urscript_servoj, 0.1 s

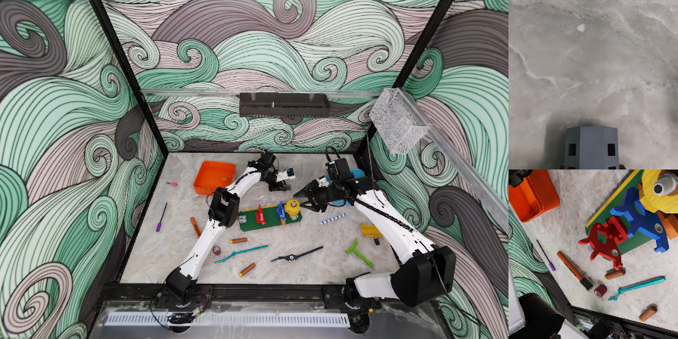R joints 17 80 71 -52 -36 61, 284 -117 219, 22 67 -70, -48 -56 -68, 44. L joints -30 163 150 -48 38 49, 486 -102 19, 2 -72 -69, -100 -1 -2, 29. Camera -135 54 887, 65 0 -76, 1 -100 1
servoj([0.2940, 1.3944, 1.2314, -0.9013, -0.6271, 1.0609]) # right
rq_move(137) # right
servoj([-0.5190, 2.8533, 2.6097, -0.8296, 0.6614, 0.8524]) # left
rq_move(178) # left

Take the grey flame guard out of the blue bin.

servoj([-0.5304, 2.8541, 2.6168, -0.8636, 0.6559, 0.8436]) # left
rq_move(255) # left
